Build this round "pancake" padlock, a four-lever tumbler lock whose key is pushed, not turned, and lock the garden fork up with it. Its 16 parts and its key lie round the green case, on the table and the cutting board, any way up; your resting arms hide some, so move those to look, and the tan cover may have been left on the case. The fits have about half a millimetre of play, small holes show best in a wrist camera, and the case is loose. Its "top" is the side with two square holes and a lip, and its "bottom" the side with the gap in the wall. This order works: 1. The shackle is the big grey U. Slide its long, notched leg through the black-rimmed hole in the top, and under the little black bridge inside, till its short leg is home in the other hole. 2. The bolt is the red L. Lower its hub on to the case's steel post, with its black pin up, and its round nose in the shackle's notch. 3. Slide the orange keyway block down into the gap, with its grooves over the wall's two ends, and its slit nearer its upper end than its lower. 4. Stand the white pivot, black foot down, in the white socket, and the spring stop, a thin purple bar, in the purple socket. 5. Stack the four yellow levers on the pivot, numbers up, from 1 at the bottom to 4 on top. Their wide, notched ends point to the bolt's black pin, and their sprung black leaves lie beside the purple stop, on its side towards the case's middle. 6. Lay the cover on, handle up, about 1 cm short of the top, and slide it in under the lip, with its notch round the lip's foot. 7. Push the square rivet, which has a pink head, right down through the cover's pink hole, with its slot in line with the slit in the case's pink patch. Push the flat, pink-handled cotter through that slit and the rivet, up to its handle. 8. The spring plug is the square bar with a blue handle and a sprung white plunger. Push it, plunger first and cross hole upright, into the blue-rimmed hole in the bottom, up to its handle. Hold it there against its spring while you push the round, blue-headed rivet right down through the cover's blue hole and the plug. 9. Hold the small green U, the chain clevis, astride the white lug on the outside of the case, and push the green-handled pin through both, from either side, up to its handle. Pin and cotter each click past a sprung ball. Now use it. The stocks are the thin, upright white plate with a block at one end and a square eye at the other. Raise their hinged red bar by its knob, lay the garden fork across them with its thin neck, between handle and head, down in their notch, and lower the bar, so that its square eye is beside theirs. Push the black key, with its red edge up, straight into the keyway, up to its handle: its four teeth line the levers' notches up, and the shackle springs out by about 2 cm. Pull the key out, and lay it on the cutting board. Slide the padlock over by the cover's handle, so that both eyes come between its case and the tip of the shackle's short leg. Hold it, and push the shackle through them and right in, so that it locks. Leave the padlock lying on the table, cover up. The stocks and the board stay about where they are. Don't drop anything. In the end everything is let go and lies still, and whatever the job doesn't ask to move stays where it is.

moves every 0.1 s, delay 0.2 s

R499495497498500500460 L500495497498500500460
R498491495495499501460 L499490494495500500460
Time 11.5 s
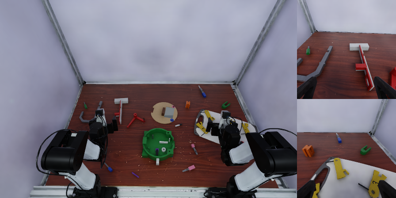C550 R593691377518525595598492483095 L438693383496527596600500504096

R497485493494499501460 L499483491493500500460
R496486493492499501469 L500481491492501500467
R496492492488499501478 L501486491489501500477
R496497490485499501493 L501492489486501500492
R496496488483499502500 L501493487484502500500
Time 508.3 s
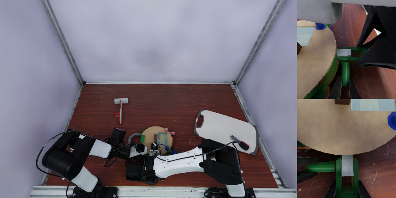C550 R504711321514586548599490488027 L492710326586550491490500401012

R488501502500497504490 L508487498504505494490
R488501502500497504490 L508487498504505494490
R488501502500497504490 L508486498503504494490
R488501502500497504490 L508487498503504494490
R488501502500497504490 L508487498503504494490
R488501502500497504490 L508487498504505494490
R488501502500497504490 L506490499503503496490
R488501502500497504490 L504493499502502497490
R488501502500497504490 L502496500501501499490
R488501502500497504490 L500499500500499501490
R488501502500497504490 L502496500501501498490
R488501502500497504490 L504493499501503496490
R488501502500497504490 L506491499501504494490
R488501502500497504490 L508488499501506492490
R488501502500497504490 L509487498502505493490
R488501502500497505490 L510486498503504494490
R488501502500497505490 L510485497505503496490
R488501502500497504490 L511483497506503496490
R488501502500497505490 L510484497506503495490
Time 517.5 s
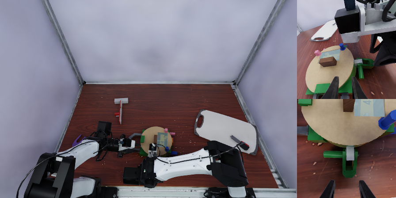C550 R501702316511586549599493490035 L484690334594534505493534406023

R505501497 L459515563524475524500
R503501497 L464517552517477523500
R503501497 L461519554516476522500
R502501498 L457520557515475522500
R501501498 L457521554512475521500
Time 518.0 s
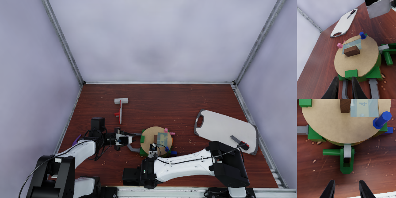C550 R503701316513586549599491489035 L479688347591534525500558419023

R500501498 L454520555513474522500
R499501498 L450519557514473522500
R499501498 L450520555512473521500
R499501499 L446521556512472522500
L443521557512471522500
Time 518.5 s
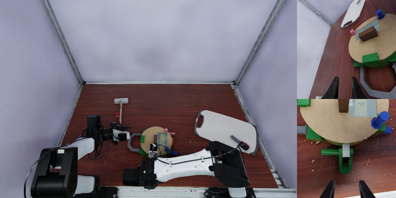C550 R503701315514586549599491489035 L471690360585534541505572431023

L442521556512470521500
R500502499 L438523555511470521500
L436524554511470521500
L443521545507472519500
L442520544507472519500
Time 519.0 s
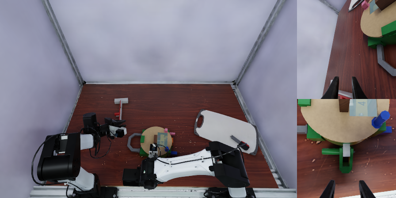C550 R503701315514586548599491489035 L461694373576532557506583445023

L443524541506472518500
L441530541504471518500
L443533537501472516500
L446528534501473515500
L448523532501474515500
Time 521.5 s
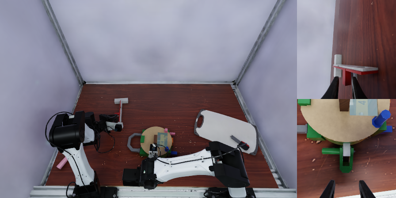C550 R502701315513587548599491489035 L447707391556536575502589455023

L487503506500492504500
L490502505500494504500
L493501503500496503500
L496500502501498502500
L499499501
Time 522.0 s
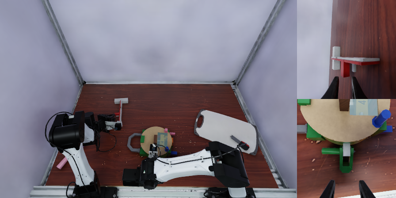C550 R503701315513587548599491489035 L443709393548539579502589454023

hold
hold
L501498500
L501498500
L501498500
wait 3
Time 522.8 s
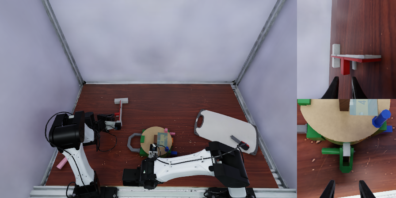C550 R503701315513587548599491489035 L442708393546540579502589454023

hold
hold
L503502506500500500510
L505505511499500500510
L505505511499500500506
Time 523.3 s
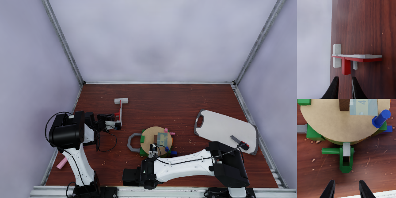C550 R503701315513587548599491489035 L442708393546539580502589455027

L505505512
L506505510
L506506511
L504505508
L504504507
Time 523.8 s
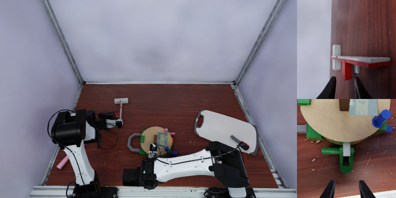C550 R503701315513587548599491489035 L443710397547539579501589455032

L504503508
L505504510
L505504509
L503504506499497499500
L502502504499497499500
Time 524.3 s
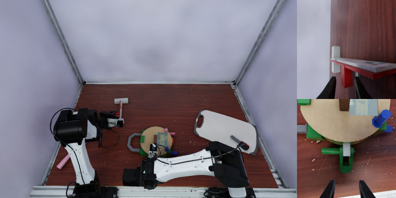C550 R503701315513587548599491489035 L445711400547539579500589455032

L501502503
L502502503
L502502502
L502502502
hold
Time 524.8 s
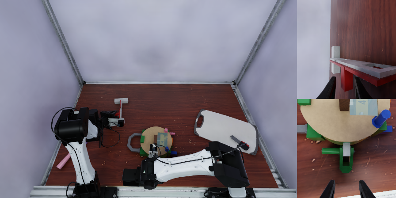C550 R503701315513587548599491489035 L445712400546539580501589455032

hold
hold
hold
hold
L500499500500501500495
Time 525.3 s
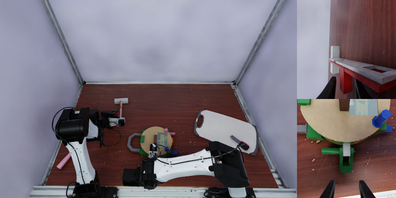C550 R503701315514587548599491489035 L445712401545540580502589454032

L500500500500501500495
L500500499500501500495
L500501498500501500495
L500501498500501500495
L501501498500501500495
L501500498500501500495
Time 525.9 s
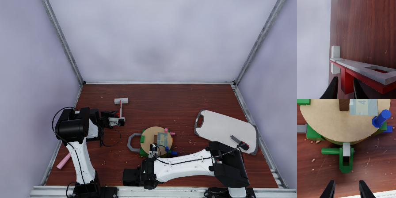C550 R503701315514587548599491489035 L445712401545540580502589455024

L501500498500501500495
L500500499500500500495
L501500499500500500495
L501500499500500500495
L500500499500500500495
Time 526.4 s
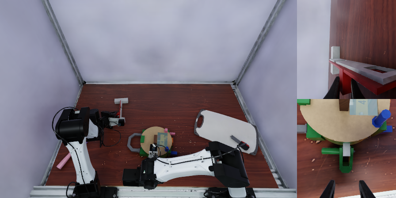C550 R503701315514587548599491489035 L445712401545540580502589455019

L500500499500500500508
hold
hold
hold
L500498499
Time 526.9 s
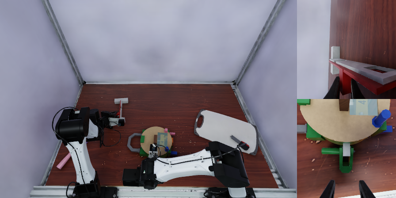C550 R503701315514587548599491489035 L445712401545539580502589455019

L500495499
L500493499498500500500
L501491499
L501489500
L500487501498501499500
L499486502
L500484503
L501483505500501500500
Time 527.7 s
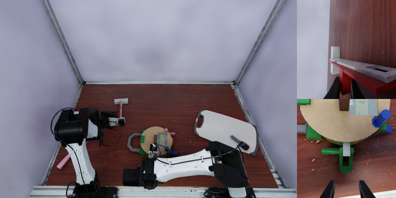C550 R503701315514587548599491489035 L445711400546542578502588452019

L501482506500501500500
L501480507
L500479507501500500500
L500477508
L499476509
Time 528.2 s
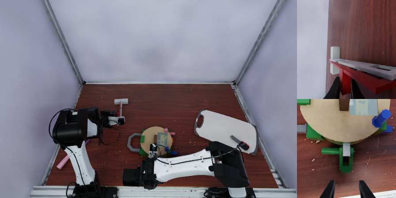C550 R503701315514587548599491489035 L446710399546545577502586448019

L499476510502500500500
L498475511
L499474512503500500500
L499473513504500500500
L499472514504500500500
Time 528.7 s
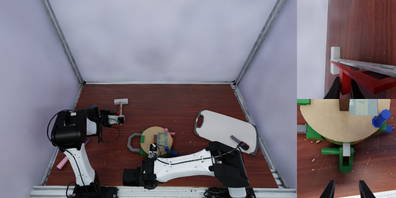C550 R503701315514587548599491489035 L446708399546548575503584445018

L498470514505500500500
L498470514504500501500
L498469515504500501500
L498469515503500501500
L498470515502500501500
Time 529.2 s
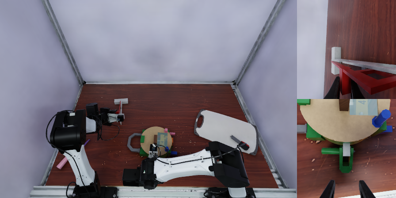C550 R503701315514587548599491489035 L446706400546550573503582442018

L498472513501500500500
L498474512500500500500
L498478510497500500500
L499480509496500500500
L499480508495500500500
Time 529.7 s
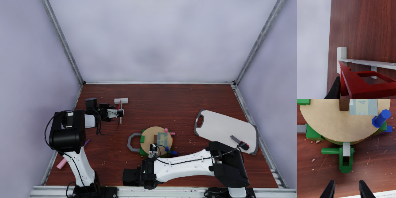C550 R503701315514587548599491489035 L445701404547552572503580440017

L499481507494500500500
L499482506493500500500
L499482506492500500500
L499484505492500500500
L500486504491500500500
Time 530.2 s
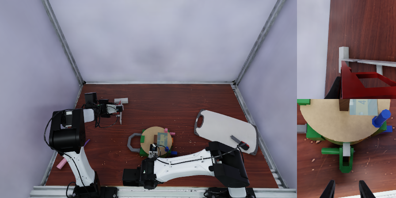C550 R503701315514587548599491489035 L445698406547557567504575434017

L500490503490500500500
L500493503489500500500
L500496503489500500500
L500499502488500500500
L501500501488500500500
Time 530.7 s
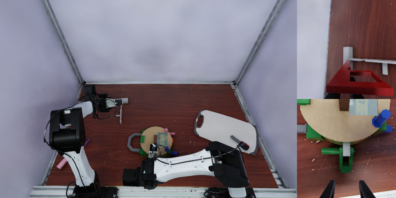C550 R503701315514587548599491489035 L444692409547562562504569428017

L501500502488500500500
L501499502488500500500
L501499502488500500500
L501499501488500500500
L501499501487500500500
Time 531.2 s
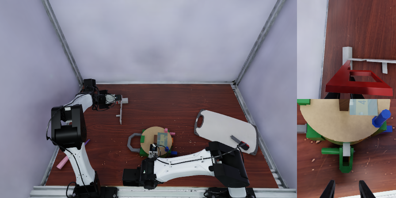C550 R503701315514587548599491489035 L444690411548568555505560420017

L501501499490500501500
L501502497493500501500
L501503494495500501500
L500502496496500501500
L500502497496500501500
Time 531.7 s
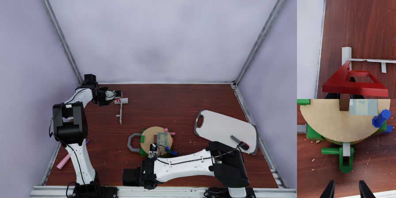C550 R503701315514587548599491489035 L444690412549572550505554416017

L500502497496500501500
L500502498497500501500
L500502499
L500502499
hold
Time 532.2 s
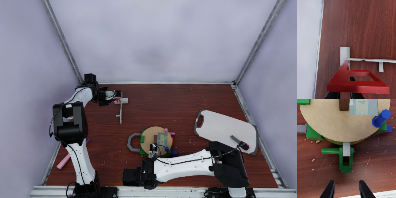C550 R503701315514587548599491489035 L444690411548574548505552415017

hold
hold
hold
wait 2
L500499501501500500514
L500499501501500500513
